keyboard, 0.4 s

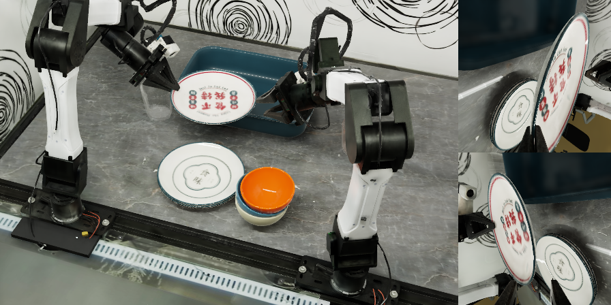R 84 916 1084, -72 58 39, 50 82 -29, 30. L -126 937 1176, 76 59 -27, 56 -81 -19, 3. Camera 1089, 0 70 71, 100 0 0

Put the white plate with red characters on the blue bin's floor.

R> x1 L> a1 w1 x3
